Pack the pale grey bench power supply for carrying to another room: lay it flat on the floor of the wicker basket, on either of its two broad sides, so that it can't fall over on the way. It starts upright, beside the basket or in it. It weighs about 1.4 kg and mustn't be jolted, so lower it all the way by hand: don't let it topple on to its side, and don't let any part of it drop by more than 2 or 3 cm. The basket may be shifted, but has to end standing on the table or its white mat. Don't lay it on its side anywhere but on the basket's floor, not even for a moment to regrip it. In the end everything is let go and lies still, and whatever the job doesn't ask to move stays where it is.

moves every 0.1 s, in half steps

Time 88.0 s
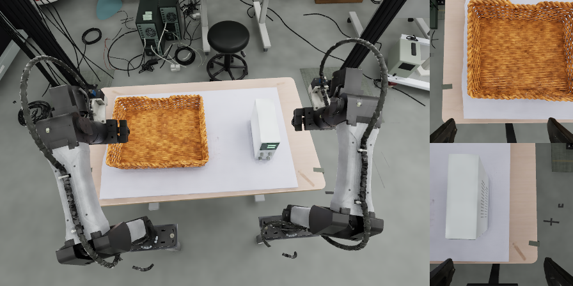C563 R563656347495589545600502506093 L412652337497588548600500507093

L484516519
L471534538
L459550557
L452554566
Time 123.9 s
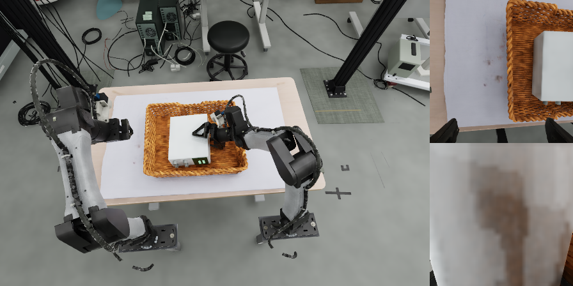C563 R472709361412547512547588501093 L410664344509591541599487508089

R517526493496500482500
R518518496496500480500
R524518496496500478500
R530518497496502474500
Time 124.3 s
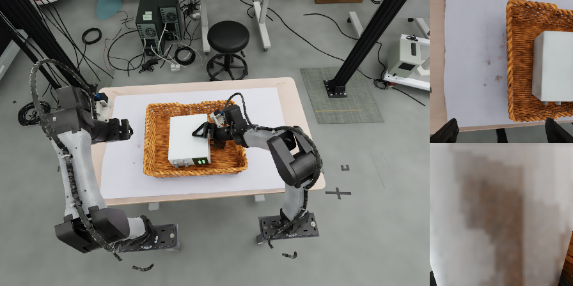C563 R472710361414550509550586502093 L410664344509591541599487508089

R541514495496504472500
R549512496497506468500
R554478497497506468500
R556442499497506470500
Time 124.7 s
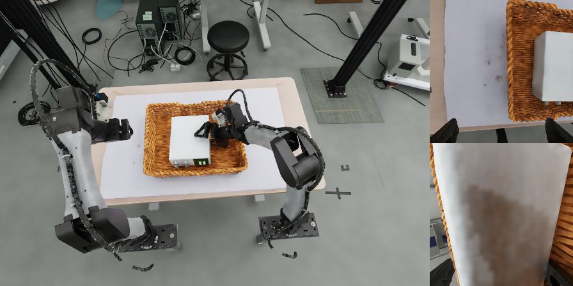C563 R477709362420559510560580501094 L410664344509591541599487508089

R552402498500506474500
R543374490502502480500
R549392466494500479500
R558418451486500477500
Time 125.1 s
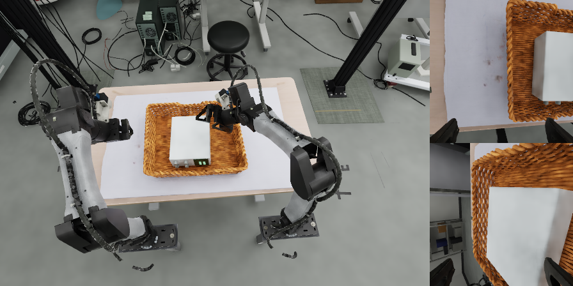C563 R480684366421559518561579510094 L410664344509591541599487508089

R552470450480502476500
R540506455478502480500
R527532462477500482500
R523540468479500484500
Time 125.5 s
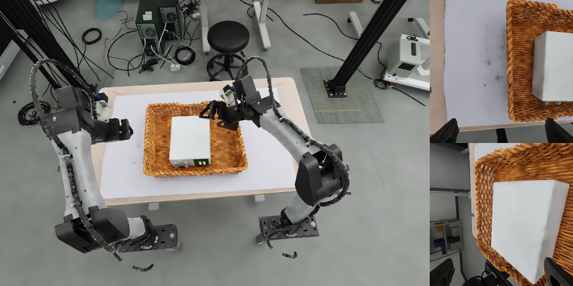C563 R484678363424562517564576508094 L410664344509591541599487508089

R518534475483502487500
R518530479485502489500
R516528479485502489500
R516528479485502489500
R516528479485502489500
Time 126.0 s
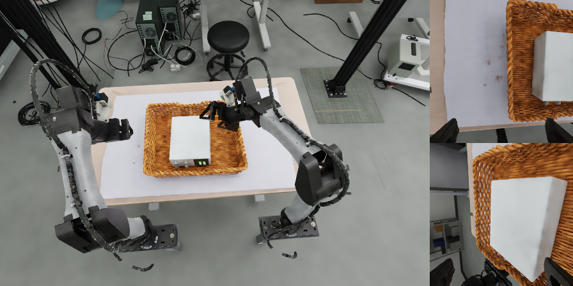C563 R484678362424563516564576507094 L410664344509591541599487508089

R516528481487502489500
R516528481487502489500
R513526483487502489500
R513524483489500491500
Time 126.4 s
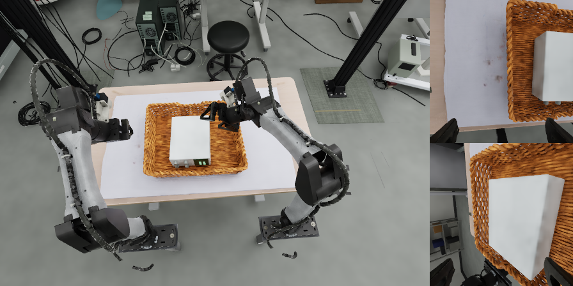C563 R484679362425564516566575506094 L410664344509591541599487508089

R511522483489500491500
R511520485489500491500
R511520485489500493500
R509520485491500493500
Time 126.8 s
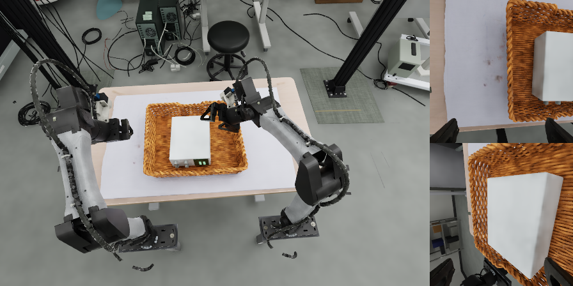C563 R485680362425565515566575506094 L410664344509591541599487508089

R509518487491500493500
R509518487491500493500
R509518487491500493500
R509518487491500493500
R509518487491500493500
R507518489493500493500
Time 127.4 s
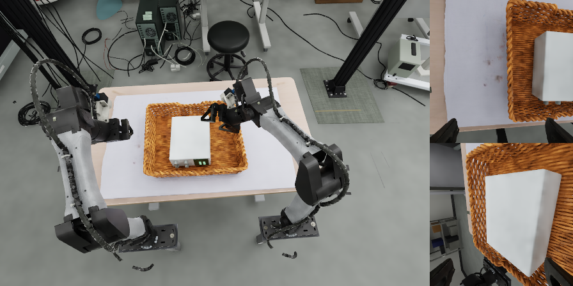C563 R485680361426566514567574505094 L410664344509591541599487508089

R507514493494502496500
R504510496
R502510496
R502508496
R502508496
R502508496
R502508496
R502508496
R502508496
R502508496
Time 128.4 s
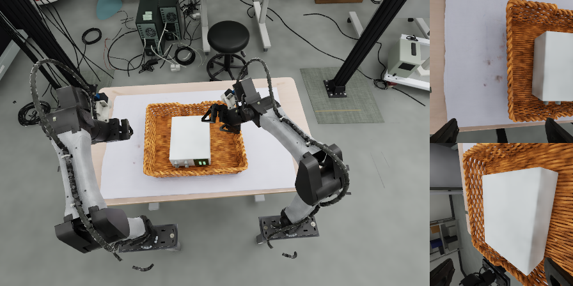C563 R486681360427567514568573504094 L410664344509591541599487508089

R500508496
R500506496
R500504498
hold
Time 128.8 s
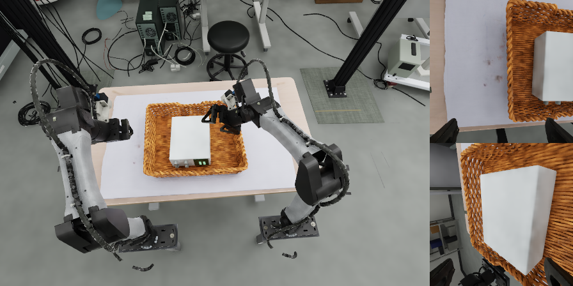C563 R486682360427567514568573503094 L410664344509591541599487508089

done
